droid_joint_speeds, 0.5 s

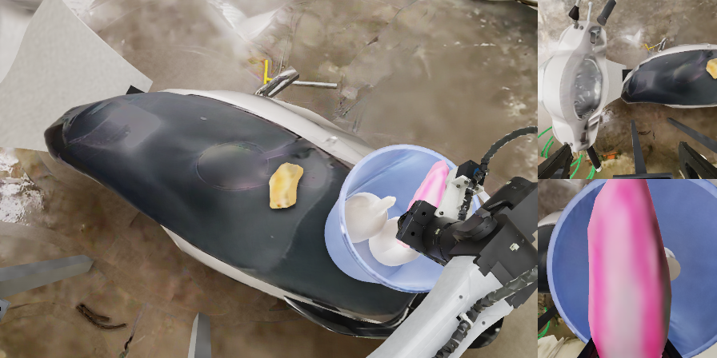R joints -22 128 124 -79 -5 -20, 434 -389 1137, 15 4 -99, -3 -100 -4, 46. L joints 12 77 99 -84 6 12, 275 271 1321, 48 -1 -87, -3 -100 -1, 93. Camera 280 -104 1853, 16 -6 -99, 44 -89 13

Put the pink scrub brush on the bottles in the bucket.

[-0.04, 0.09, -0.29, 0.25, 0.00, -0.03, 0.99, 0.00, 0.00, 0.00, 0.00, 0.00, 0.00, 0.00]
